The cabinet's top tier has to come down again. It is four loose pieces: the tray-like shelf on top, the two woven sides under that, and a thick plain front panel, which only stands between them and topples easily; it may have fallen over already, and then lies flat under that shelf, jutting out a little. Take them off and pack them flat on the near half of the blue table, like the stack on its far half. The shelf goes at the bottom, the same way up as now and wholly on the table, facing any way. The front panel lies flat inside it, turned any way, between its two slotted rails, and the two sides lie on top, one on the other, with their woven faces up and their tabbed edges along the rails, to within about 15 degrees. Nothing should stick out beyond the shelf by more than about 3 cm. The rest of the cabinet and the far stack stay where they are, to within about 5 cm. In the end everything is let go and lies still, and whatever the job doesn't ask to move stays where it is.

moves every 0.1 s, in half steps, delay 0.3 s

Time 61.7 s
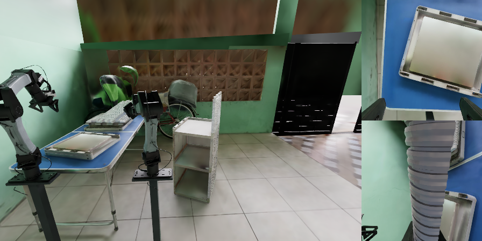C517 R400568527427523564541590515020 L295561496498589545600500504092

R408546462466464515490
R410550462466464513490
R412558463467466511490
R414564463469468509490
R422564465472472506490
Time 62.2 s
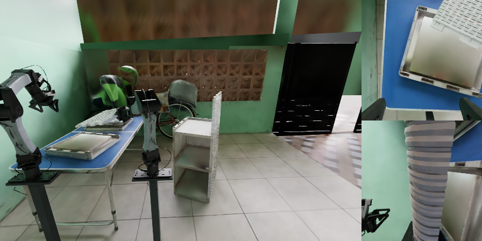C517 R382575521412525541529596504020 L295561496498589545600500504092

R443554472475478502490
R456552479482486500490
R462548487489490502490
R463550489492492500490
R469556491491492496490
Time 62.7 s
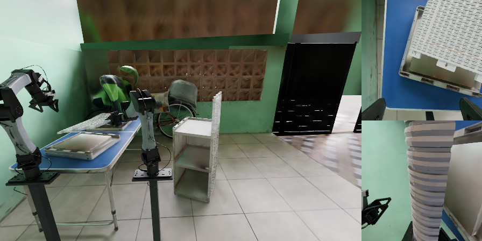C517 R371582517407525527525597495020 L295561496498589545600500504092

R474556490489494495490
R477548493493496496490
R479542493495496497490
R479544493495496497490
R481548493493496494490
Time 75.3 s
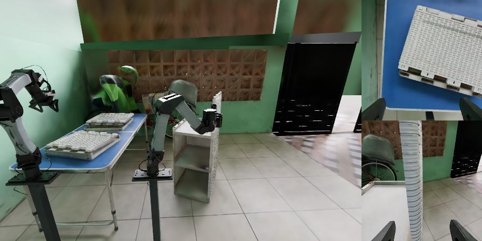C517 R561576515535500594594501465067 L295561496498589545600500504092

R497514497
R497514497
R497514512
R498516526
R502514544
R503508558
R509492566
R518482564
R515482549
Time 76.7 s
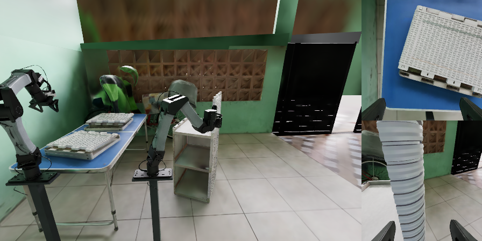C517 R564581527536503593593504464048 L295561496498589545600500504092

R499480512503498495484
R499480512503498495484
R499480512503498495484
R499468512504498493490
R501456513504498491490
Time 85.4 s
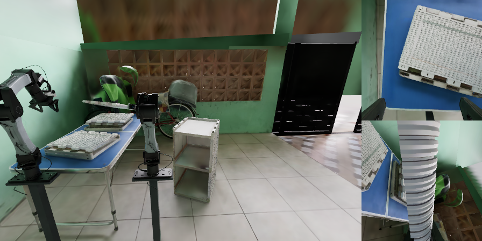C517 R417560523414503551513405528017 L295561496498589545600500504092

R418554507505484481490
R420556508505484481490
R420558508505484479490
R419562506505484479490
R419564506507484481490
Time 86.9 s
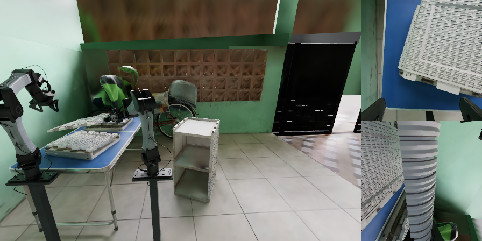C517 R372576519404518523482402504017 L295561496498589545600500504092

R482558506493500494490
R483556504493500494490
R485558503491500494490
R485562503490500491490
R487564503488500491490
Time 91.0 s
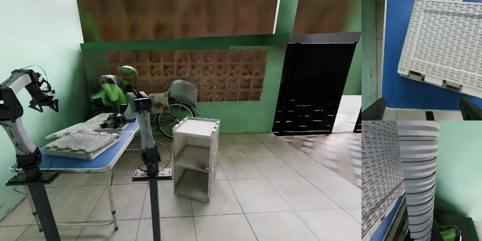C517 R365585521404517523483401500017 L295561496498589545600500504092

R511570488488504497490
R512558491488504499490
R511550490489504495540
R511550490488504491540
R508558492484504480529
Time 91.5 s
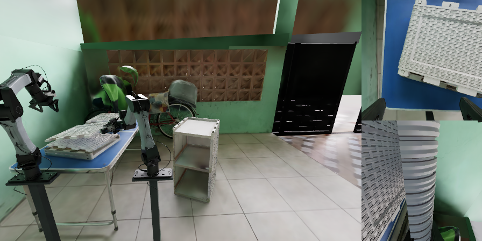C517 R365594519404515523485401500017 L295561496498589545600500504092

R506564491484504474500
R501552496490504471500
R495532503498504473500
R497528505500504473500
R497528505500504473500
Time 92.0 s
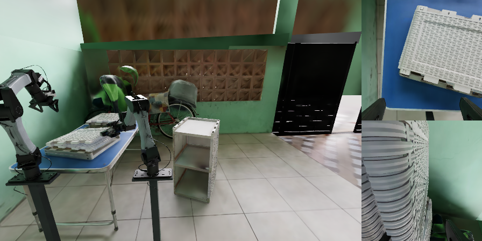C517 R365602517406527520474404510056 L295561496498589545600500504092

R508526502502504476500
R518524500503504480500
R541518493502502484500
R558508489502502490500
R572496484503502495500
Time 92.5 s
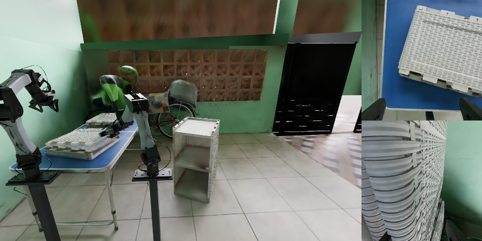C517 R365606518411542520460409513056 L295561496498589545600500504092

R581498478
R581500472
R576502466497498495500
R568508465495498495500
R559512467493498494500
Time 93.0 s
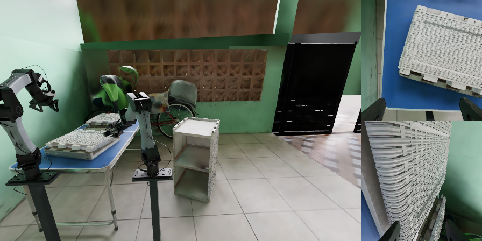C517 R374602518412543523458410510056 L295561496498589545600500504092

R550518469493498494500
R539524472493498494500
R535512473491498494500
R535500473492498492500
R530498478493500494500
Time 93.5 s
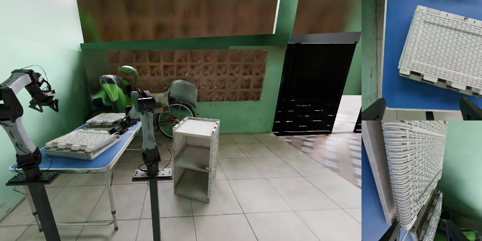C517 R382598516412541523459409508056 L295561496498589545600500504092

R520498486
R515508489
R515514489
R514514491
R514514491
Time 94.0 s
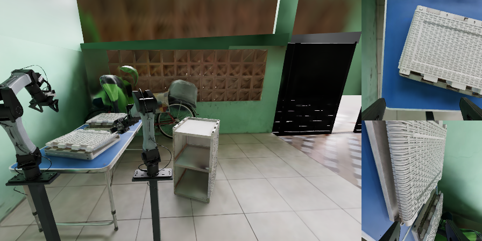C517 R385596514413544522458410510056 L295561496498589545600500504092

R515514489
R514514491
R515514489
R515514489
R515514489
R515514489
R514514491
R512514491
R511516490
R509518490
R509518490
R509518490
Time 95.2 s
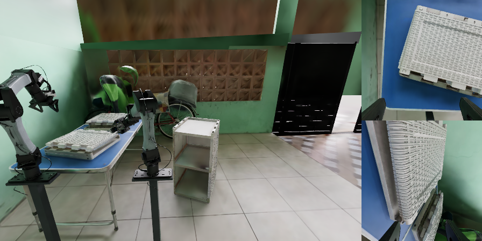C517 R386595513413544522457410510056 L295561496498589545600500504092

R509518490
R509518490
R508518492
R506514493
R503508497
R502506499
R503506497
R503506497
R503506497
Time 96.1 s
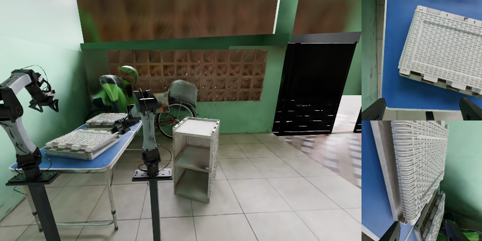C517 R386597513413545521457411511056 L295561496498589545600500504092

R502506499
R502506499
R500504498
R500504498
R500504498
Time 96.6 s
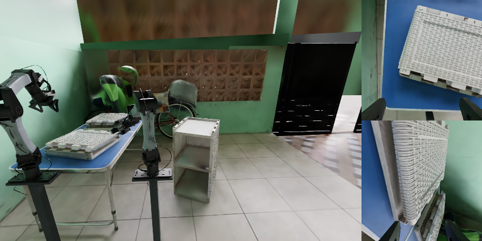C517 R387597513413545521457411511056 L295561496498589545600500504092

R500504498
R500504498
R500504498
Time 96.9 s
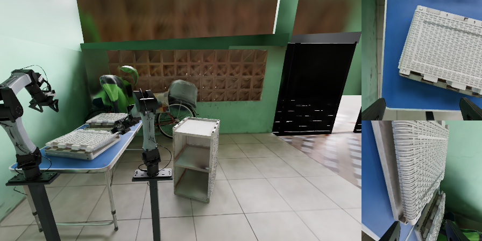C517 R387597513413545521456411512056 L295561496498589545600500504092

done
